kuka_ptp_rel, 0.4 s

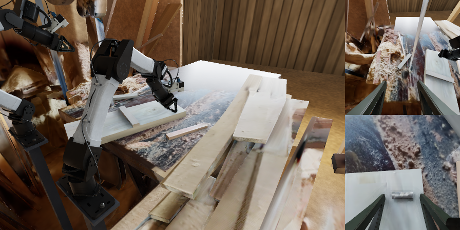R joints 18 131 102 -37 19 35, 523 -120 46, 47 -20 -86, -37 -93 1, 72. L joints 18 51 64 -48 16 10, 272 268 317, 85 -2 -53, -2 -100 1, 63. Camera -148 -677 485, 68 56 -48, 63 -77 0

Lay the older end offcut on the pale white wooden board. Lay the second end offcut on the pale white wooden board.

R: PTP_REL {A1 0.12, A2 -4.43, A3 0.88, A4 -5.94, A5 -0.38, A6 -0.07}
R: GRIP(73.2)
L: PTP_REL {A1 2.63, A2 -0.07, A3 -5.69, A4 1.37, A5 3.09, A6 5.32}
L: GRIP(62.4)
